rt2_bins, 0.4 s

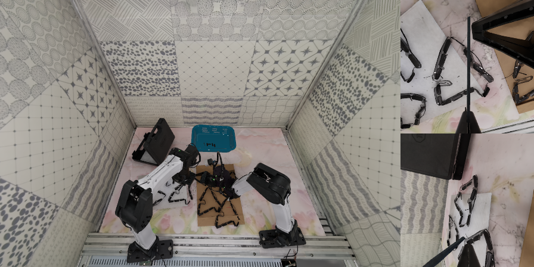R 315 83 62, 41 86 -31, 11 -39 -91, 0. L 259 137 113, -3 2 -100, -50 -87 0, 2. Camera -94 78 915, 65 -5 -76, -8 -100 -1

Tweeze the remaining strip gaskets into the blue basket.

0 129 130 128 134 131 124 255 128 129 124 129 130 128 255
